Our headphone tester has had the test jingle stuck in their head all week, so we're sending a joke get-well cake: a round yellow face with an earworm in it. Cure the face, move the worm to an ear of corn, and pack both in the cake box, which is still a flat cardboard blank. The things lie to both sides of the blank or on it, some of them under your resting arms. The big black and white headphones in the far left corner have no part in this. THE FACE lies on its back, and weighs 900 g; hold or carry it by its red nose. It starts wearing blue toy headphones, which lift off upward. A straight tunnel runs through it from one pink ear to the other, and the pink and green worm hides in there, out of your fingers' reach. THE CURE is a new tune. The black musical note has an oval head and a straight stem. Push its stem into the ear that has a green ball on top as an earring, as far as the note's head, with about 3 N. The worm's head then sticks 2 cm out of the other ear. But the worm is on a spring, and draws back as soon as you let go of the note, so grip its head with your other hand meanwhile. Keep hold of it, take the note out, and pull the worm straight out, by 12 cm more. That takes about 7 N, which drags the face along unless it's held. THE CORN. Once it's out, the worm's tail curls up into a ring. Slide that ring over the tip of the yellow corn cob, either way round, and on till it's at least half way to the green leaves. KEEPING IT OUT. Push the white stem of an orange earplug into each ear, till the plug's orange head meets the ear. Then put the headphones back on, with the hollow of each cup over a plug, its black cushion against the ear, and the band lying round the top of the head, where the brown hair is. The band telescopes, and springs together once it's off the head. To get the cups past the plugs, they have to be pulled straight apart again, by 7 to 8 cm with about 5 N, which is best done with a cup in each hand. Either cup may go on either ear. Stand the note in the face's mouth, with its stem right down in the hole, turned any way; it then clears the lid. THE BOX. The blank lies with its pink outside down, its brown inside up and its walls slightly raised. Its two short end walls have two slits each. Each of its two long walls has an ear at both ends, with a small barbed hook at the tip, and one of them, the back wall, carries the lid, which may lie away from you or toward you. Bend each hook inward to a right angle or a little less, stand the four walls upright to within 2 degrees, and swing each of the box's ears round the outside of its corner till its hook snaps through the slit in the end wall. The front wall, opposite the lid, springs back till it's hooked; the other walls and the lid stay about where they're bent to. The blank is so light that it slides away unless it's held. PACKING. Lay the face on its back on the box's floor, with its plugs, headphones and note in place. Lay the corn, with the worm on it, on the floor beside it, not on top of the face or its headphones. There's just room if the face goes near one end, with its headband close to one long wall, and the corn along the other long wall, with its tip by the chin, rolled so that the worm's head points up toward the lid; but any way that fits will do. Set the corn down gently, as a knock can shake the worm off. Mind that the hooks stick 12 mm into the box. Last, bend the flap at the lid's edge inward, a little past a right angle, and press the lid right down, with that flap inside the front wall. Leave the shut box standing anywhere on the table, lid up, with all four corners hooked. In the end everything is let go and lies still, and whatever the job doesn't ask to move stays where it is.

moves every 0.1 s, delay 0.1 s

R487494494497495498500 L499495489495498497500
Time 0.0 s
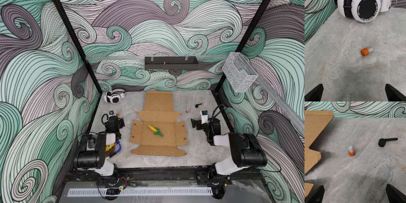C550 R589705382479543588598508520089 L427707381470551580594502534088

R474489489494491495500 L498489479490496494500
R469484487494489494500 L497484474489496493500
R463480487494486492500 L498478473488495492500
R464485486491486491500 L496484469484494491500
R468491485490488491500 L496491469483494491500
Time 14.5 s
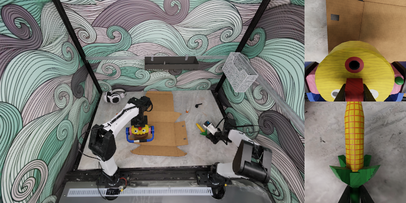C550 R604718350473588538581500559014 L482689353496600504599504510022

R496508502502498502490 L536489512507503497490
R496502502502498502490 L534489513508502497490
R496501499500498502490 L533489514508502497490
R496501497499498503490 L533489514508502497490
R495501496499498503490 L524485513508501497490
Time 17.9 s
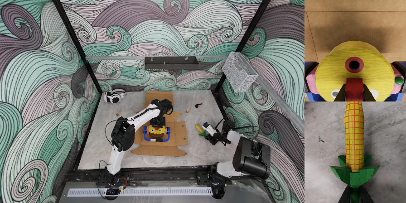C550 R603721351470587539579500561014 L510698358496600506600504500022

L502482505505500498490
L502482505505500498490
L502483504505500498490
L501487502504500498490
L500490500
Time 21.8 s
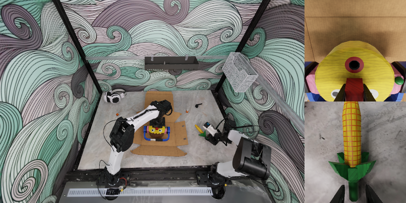C550 R605719349471588538580501560029 L510701360498599510600502499022

R502464485 L501531502496501502490
R496480486492515511500 L501532501495501502490
R492494487485533521500 L500534501495501502490
R492498491481548528500 L499534500495501502490
R494497495480557530500 L499532499494500503490
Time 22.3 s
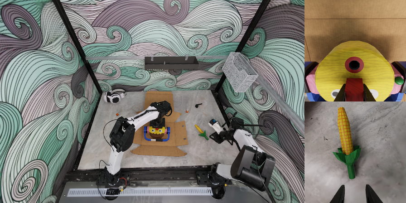C550 R608709346472588538589508546029 L510704361499599511600501498022

R495497498480562531500 L499529499494500503490
R496496499480564531500 L499526500495500502490
R496496500480565531500 L500525500495500502490
R496496500479565532500 L499524500495500502490
R496496501479565532500 L499524500495500502490
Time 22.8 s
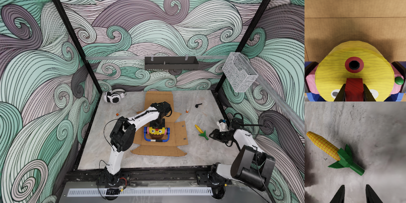C550 R607709344471589537587540471029 L510705360499599511600501498022

R496496501479565531500 L499524499495500502490
R496489514483550518500 L499524499495500502490
R495482527485534506500 L499524499495500502490
R495479532488521497500 L498524499495500502490
R497482533488516492500 L498524499495500502490
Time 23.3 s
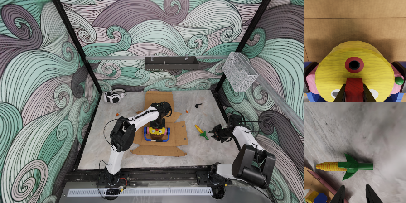C550 R604705349473590535543543421029 L510706361499599511600501498022

R499487530486515488500 L498523499495500502490
R501492524487512488500 L499519498495500502490
R501495527489512486516 L500517498496501502490
R502498528489512483516 L500517498496501502490
R502499524491510485509 L500517498496501502490
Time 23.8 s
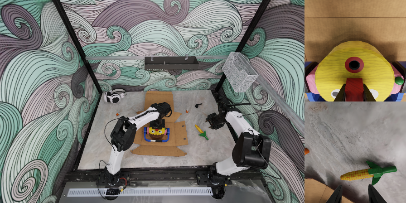C550 R602700364488596525538528412041 L510707361498599510600502499022

R503500528492510483511 L500517498496500502490
R504500528493511481511 L500517498496501502490
R504500525494509482506 L500516498496501502490
R503501527495509481500 L500516499496501502490
R505500527496510479500 L500516498496500502490
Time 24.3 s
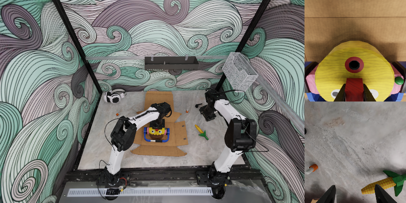C550 R600700378508598518536514408056 L510707361498599510600502498022

R506499525497509481500 L500516498496500501490
R504499527498508480500 L500515499496500501490
R505498527499509478500 L500515498496501501490
R506498522499507480500 L500515498496501501490
R505499523501507479500 L499515498496500502490
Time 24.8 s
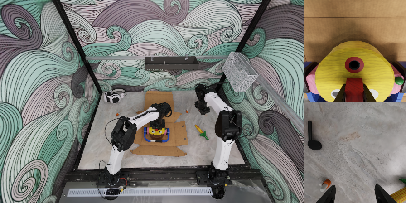C550 R598700393528595516531507405056 L510708361498599510600502498022

R506499525501507477500 L499515498496500502490
R506500532503507476500 L499515498496500502490
R504504532504506476500 L499515498496500502490
R506509525504506477500 L499515498496501502490
R507510522505505477500 L499513499496500501490
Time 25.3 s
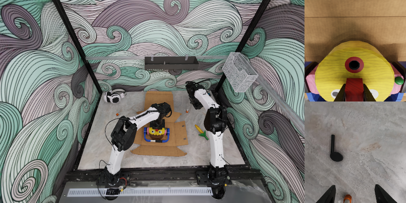C550 R597702407547586519527506404056 L510709361498600509600502498022

R508504513504504482500 L500509499
R507504513504504484500 L500504500
R506502513505503485500 L500503499
R505503515505503485500 L500503499
R504504508503502487500 L500504499
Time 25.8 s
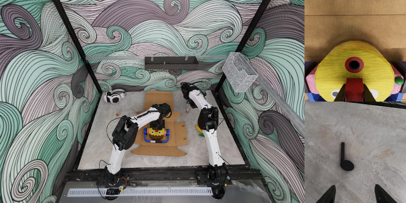C550 R597707415560577522524508403056 L510711361497600508600503498022

R503503507503502488500 L500503499
R504501505502502489500 L500503499
R504500507503501490500 L500504499
R503501505502501490500 L500503499
R503502503501501490500 L500503499
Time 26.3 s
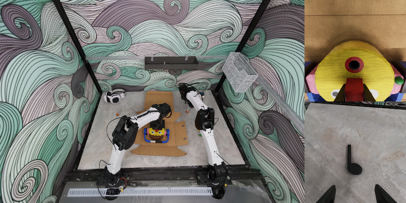C550 R597710419565572524524510403056 L510711361497600508600503498022

R502502505502501490500 L500503499
R502503504501501490500 L500503499
R503501500500501491500 L500503499
R503499498500501492500 L499503499
R504497495499501492500 L499503499
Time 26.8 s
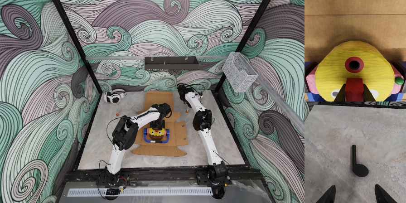C550 R597712422568569525524512404056 L510711360497600507600503499022

R503496496500501493500 L500503499
R503497496499501493500 L500503499
R503497496499501493500 L499503499
R503496496500501493500 L499503499
R503498496499501493500 L500503499
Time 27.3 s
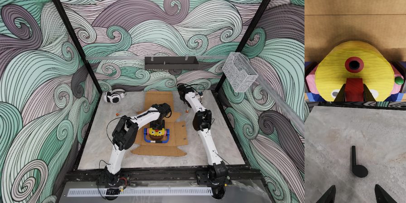C550 R597711422568569525524511404056 L510711360497600507600503499022

R502498496499501493500 L500503499
R502495497500501494500 L499503499
R502497496500501494500 L499503499
R502499495499501494500 L499503499
R502499496499501494500 L499503499
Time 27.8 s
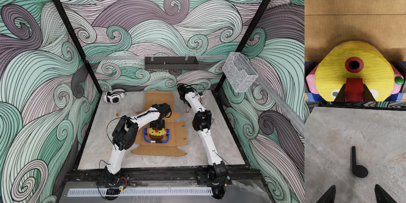C550 R597712422569568525524511403056 L510711360497600507600503499022

R502495497500500494500 L500503499
R502494498501500494500 L500503499
R502496497500500494500 L500503499
R501489499502500494500 L500503499
R501482501504500495500 L500503499
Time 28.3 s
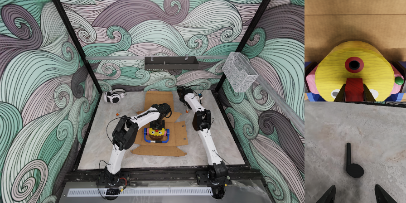C550 R598716421569569522524507403056 L510711360498600507600503499022

R501482501504500495500 L500503499
R501482500503500495500 L499503499
R501480500503500495500 L499502499
R501479501504500495500 L500502499
R501479501504500495500 L500502499
R507491502504499495500 L500502499500501501527
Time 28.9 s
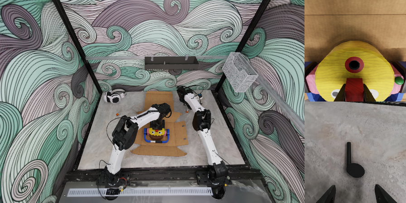C550 R598716421569569522524507403056 L510711360498600507600502499022

R512504502504498495500 L500502499500501501527
R517507505504498495500 L499503499500501501523
R520500514508498496500 L498505497
R519495518509499497500 L497506497
R521499513506500498500 L497506497
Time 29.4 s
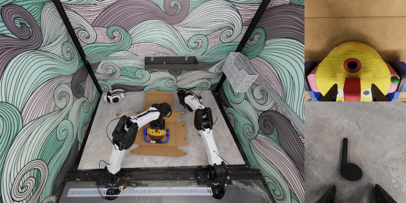C550 R600722420570567524527505404056 L511710361499600508600502498048

R516499508504500498500 L497505497
R510500503 L497506496
R506500500 L497497496
R505500499 L497489495
R505501499 L494477493
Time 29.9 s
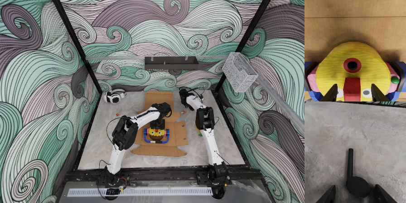C550 R603722423571565527528508404056 L511709361499600508600502498048

R505501499 L491468490
R504501499 L476474482
R504501498 L463482477498500502500
R503501498 L464492478497500502500
R503501498 L463502479497500502487
